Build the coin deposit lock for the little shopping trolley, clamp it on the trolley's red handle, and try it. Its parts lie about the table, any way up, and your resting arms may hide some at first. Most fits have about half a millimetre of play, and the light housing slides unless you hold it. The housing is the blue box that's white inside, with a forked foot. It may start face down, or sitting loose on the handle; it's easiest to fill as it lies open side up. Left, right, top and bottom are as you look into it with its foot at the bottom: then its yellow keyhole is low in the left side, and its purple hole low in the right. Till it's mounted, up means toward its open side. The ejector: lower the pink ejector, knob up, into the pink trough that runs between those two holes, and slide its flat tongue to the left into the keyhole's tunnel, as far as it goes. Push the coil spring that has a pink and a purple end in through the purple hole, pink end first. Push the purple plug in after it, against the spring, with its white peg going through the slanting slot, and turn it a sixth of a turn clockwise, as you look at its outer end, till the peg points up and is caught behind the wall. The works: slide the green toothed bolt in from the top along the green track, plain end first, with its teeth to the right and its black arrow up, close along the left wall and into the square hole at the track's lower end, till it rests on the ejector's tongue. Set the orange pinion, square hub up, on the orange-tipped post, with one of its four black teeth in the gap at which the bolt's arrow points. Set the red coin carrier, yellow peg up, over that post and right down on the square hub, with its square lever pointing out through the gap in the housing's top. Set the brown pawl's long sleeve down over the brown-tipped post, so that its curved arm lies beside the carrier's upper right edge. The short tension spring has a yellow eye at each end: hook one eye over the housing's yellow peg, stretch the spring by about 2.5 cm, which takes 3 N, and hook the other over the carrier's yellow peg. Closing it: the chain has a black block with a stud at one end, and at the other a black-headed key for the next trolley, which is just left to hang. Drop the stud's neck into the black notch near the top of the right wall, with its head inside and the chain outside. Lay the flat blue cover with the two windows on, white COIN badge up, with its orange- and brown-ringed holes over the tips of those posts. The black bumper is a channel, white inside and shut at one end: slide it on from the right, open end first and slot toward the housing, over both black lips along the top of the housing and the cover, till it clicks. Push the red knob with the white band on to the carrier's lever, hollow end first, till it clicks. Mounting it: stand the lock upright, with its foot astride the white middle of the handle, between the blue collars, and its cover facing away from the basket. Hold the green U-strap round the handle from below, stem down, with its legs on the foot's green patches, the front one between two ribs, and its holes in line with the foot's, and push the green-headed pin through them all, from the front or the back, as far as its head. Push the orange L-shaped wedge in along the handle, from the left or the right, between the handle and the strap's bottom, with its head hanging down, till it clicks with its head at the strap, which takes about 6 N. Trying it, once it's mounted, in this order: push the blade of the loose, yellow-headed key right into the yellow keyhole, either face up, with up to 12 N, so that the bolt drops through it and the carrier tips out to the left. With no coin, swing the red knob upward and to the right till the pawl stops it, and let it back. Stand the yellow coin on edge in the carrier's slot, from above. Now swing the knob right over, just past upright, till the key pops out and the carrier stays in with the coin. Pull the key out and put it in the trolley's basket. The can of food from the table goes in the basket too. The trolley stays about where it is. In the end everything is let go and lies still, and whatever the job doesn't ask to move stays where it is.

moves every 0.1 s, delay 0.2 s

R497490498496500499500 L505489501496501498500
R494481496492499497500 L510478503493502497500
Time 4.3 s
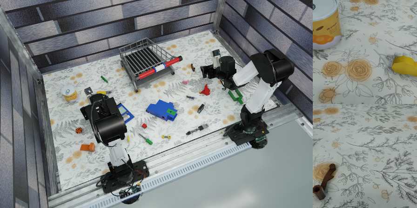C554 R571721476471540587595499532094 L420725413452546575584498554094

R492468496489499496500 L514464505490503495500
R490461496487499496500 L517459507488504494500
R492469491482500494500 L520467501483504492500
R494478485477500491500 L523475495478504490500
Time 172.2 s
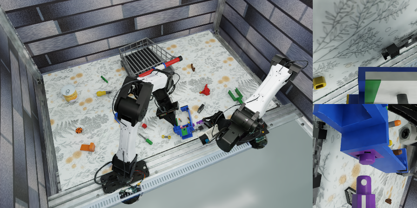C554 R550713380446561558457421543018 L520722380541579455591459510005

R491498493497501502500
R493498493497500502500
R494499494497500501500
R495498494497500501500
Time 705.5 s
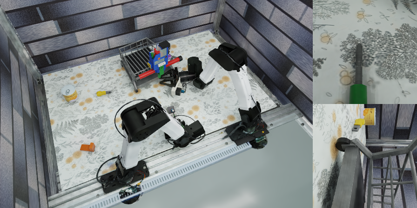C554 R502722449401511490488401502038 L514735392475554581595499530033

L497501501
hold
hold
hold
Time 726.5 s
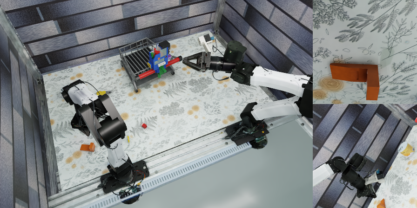C554 R525658418401497511504584555038 L424719366494597478599503489000

R498477500492501506500 L510503489496500497500
R499482500495501505500 L510503489496500497500
R500485500498501504500 L509502491496500497500
R501485500500501504500 L507500493497500498500
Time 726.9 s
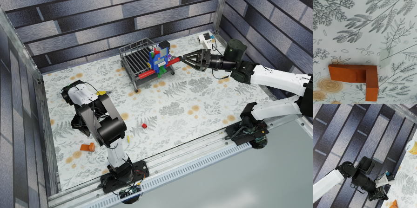C554 R524655418401496512502589546038 L425720365496597477599502488000

R501485499502501503500 L505499495
R501485500502501503500 L504499496
R501486499503500503500 L502498498
R502490499502500502500 L501498499
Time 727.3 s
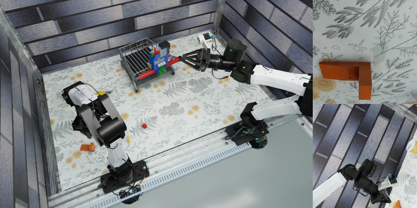C554 R524654418401495513501589545038 L426720363498597475599499488000

R501495499
R501497499
R501497499
R501498499
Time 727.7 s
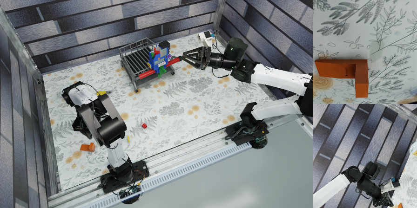C554 R524652418401493513500589546038 L427720362498597474599499489000

R501498500
hold
hold
hold
hold
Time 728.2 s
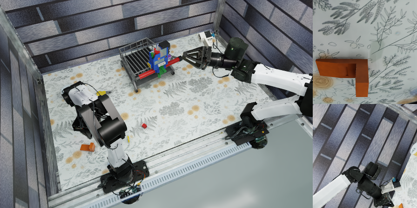C554 R524651418401493513500589546038 L427720362498597474599499489000

L499500501500500501532
L499500501500500501532
L499500501500500500521
hold
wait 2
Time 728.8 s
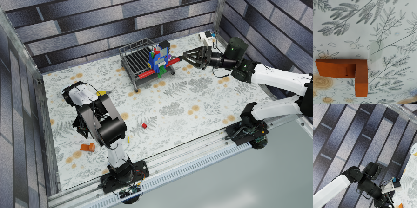C554 R524651418401493513500589546038 L427720363498597474599499489031

L497510501502501501500
L495518501503501502500
L495520501503501502500
L495520500502501502500
L494517500
L496517498
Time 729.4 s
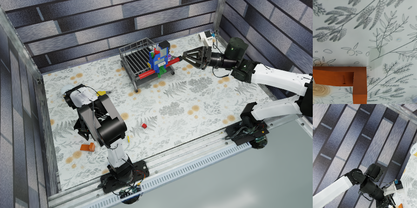C554 R524651418401493513500589546038 L427724362497597476599500488031

L497515498
L497513498
L498512497500501499500
L499512495
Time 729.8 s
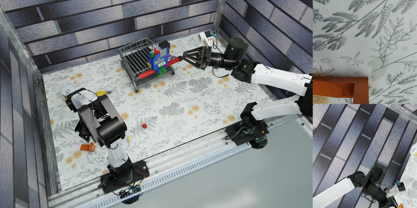C554 R524651418401493513500589546038 L427727362496597477599501488031

L500513494498501498500
L500513494
L500510496
L499508497
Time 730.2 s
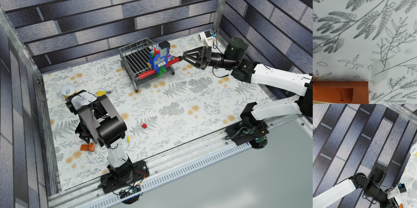C554 R524651418401493513500589546038 L427729361497597476599500488031

L499507498
L499507498
L499507497
L500505497
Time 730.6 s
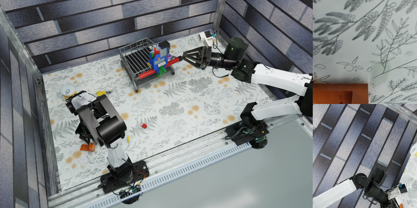C554 R524651418401493513500589546038 L427730361497597476599500488031

L500503498
hold
hold
hold
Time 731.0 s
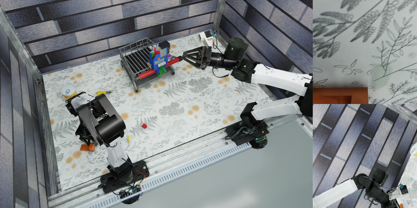C554 R524651418401493513500589546038 L427731360498597475599499488031

hold
L500500500500499500478
L500500500500499500478
L500500500500499500488
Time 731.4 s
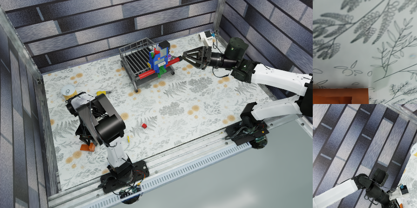C554 R524651418401493513500589546038 L427732360498597475599499487020

L500500500500499500495
L500500500500499500495
L500500500500499500495
L500500500500500500504
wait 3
R485499501500500500487 L501487502501499501500
R470497503500500501487 L501473504503498502500
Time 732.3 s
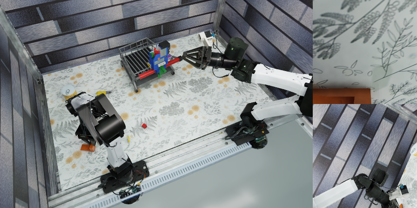C554 R524651418401493513500589546038 L427732360498597475599499487013

R464495504500500501493 L501465505503497502500
R476496506 L503466516510494506500
R492497506501503501500 L507474524515490508500
R502491503502503503500 L511482529519488507500
